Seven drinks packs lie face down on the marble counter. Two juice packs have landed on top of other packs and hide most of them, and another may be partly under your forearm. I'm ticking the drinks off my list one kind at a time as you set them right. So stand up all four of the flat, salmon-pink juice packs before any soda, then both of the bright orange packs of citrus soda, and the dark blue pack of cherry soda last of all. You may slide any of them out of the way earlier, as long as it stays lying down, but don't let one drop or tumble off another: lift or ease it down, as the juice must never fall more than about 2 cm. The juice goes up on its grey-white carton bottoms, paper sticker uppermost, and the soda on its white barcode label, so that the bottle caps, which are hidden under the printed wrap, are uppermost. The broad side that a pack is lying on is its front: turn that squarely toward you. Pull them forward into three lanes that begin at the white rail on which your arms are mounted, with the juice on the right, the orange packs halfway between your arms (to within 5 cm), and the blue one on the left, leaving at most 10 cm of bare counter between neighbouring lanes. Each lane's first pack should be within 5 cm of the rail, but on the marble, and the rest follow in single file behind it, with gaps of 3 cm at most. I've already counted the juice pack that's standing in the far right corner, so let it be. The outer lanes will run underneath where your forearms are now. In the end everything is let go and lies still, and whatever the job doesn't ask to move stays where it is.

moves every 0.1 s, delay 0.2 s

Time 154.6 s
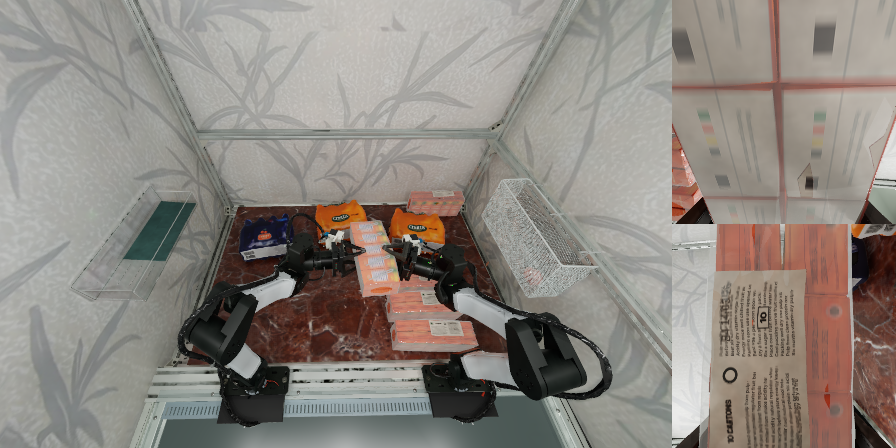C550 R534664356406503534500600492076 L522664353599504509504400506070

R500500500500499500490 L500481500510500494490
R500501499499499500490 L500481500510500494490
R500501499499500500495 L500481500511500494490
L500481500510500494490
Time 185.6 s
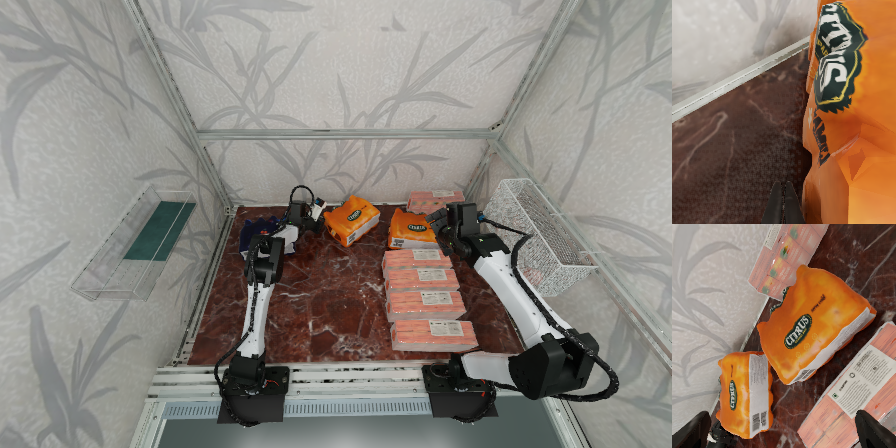C550 R582659379507565576549564441092 L488718437559552562575494434000

L546480460504506496500
L545479462505505496500
L545478463505505496500
L545478464505504496500
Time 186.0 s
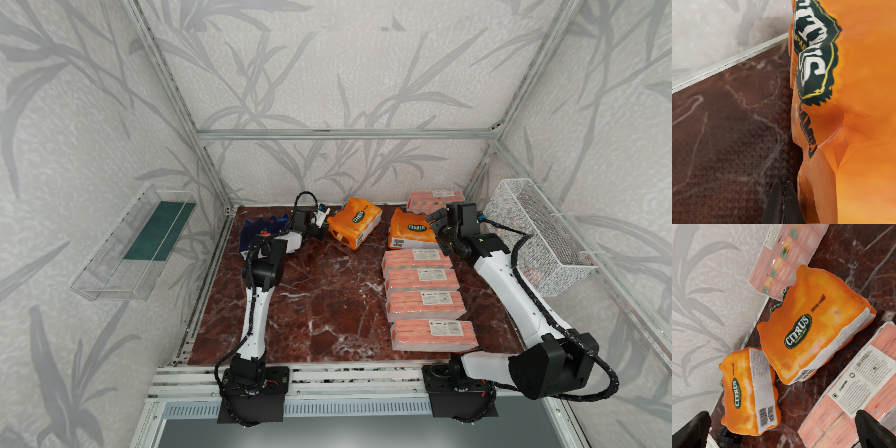C550 R582659379507565576549564441092 L492718429556553564578494437000

L543477467505504496500
L541477469505504496500
L536477476505505496500
L530478482505506495500
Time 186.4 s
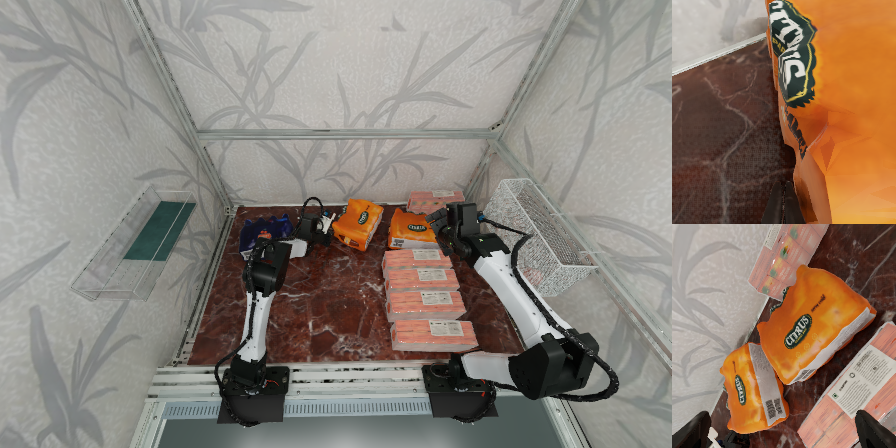C550 R582659379507565576549564441092 L497717421553553567580496440000

L499475499506501498500
L470471514507495500500
L472471513507495500500
L478473510506497500500
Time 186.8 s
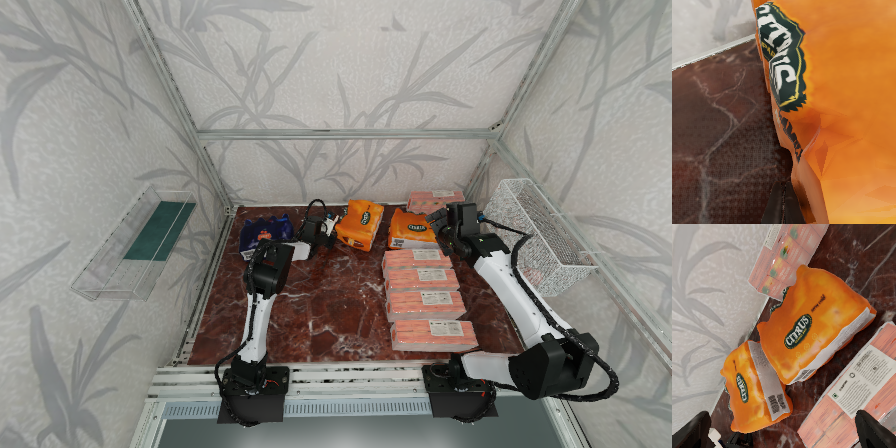C550 R582659379507565576549564441092 L499717419552553567581496441000

L488479505505499500500
L497483500504500500500
L499484499504501500500
L500484499504501500500
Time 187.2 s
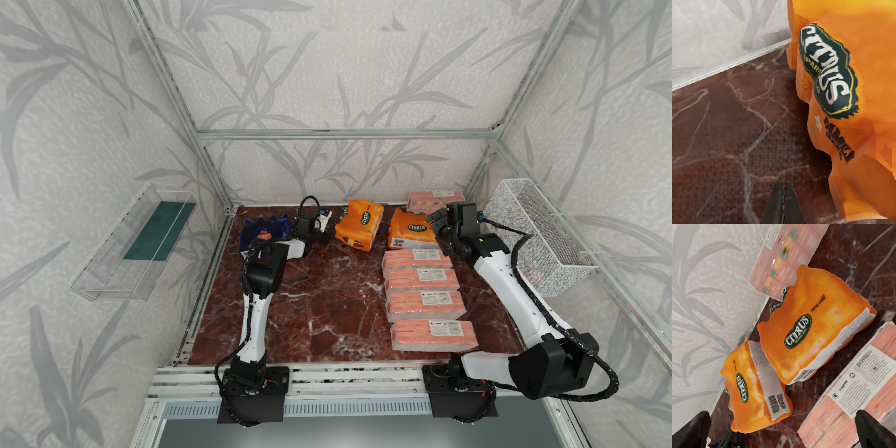C550 R582659379507565576549564441092 L492714422549551571583497445000

L500486499503501500500
L500492498
L500500497
L500505497
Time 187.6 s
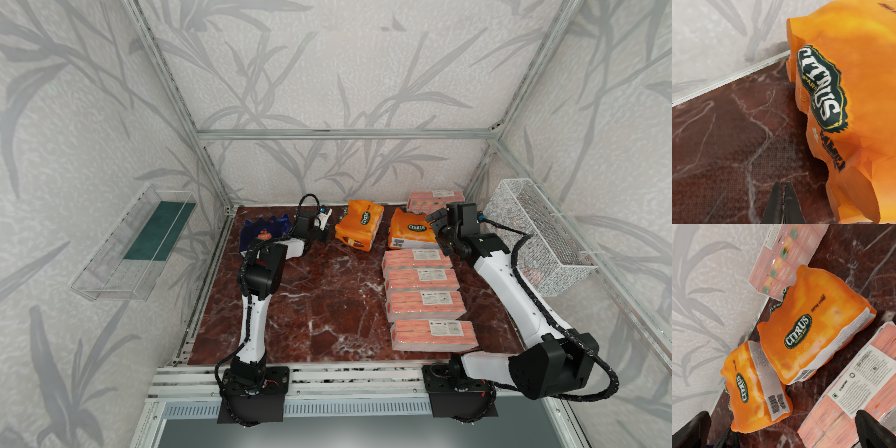C550 R582659379507565576549564441092 L493709423549548572583499444000

L500505498
hold
hold
hold
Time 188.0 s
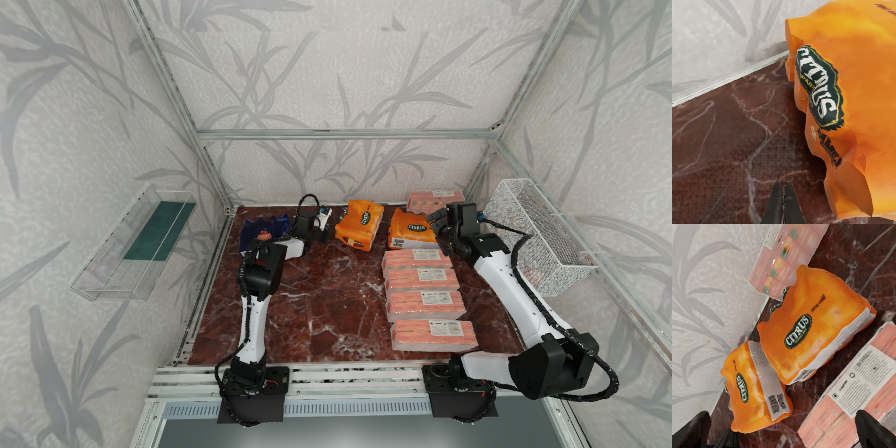C550 R582659379507565576549564441092 L493709422549549572583499444000

hold
L495500500505501508500
L490499499511503517500
L485498496518506528514
L483493496523509535506
L484486495528511538529
L487482495530513539524
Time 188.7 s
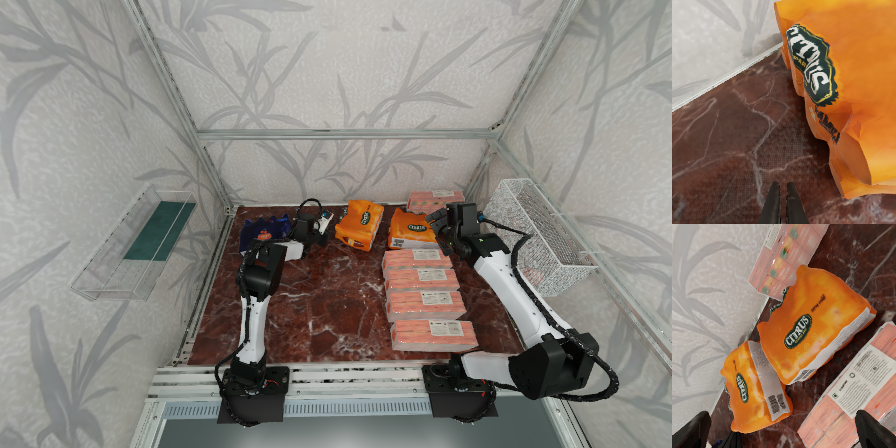C550 R582659379507565576549564441092 L490712420546551573578517439005

L491481492531514539540
L495479491532515538540
L502477488533517537540
L507475486535518537530
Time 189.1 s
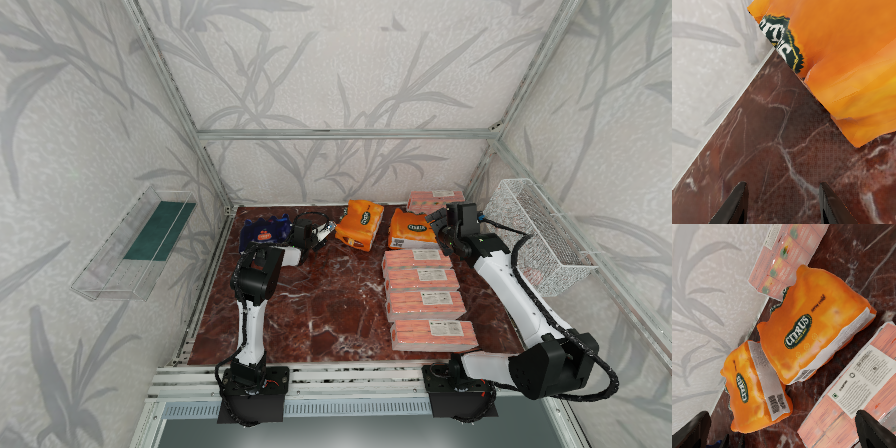C550 R582659379507565576549564441092 L486710416540547579554557438052

L516479486536518535517
L523484487537517534506
L526494494534513528500
L525504501531509523500
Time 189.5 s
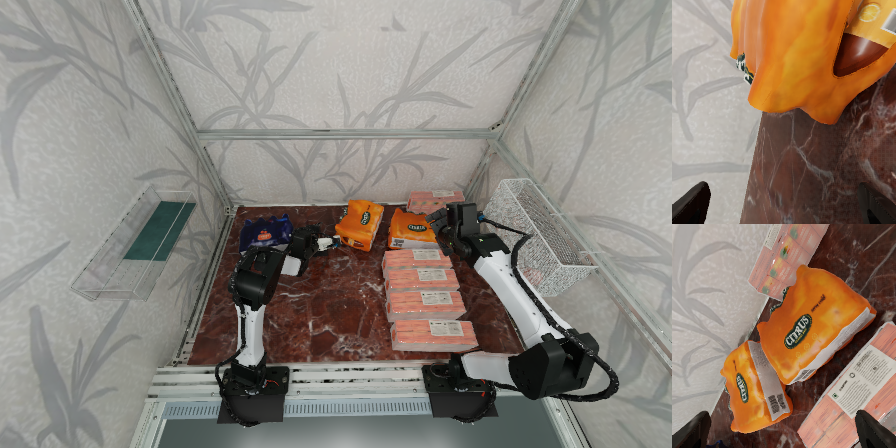C550 R582659379507565576549564441092 L489707410542538583517586452091

L514517505520504515500
L504524504511500509500
L499513505506498504500
L499505505504498501500
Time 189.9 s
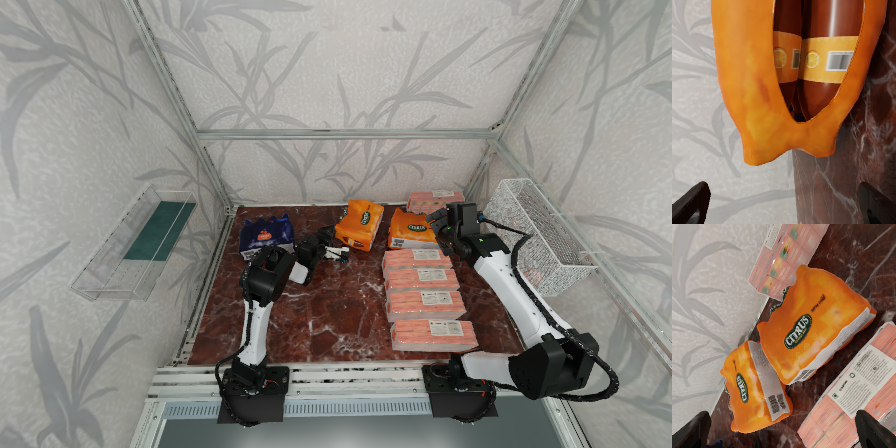C550 R582659379507565576549564441092 L496708408546525585492597476092

L499505504
L499508503
L499510503
L499511503
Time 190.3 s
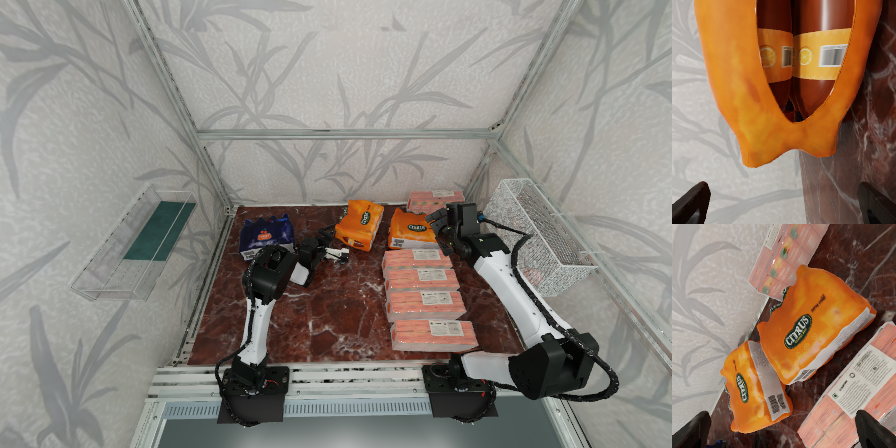C550 R582659379507565576549564441092 L496707409546521586489598482092

L499510502
L500506502
L501500502
L501497502
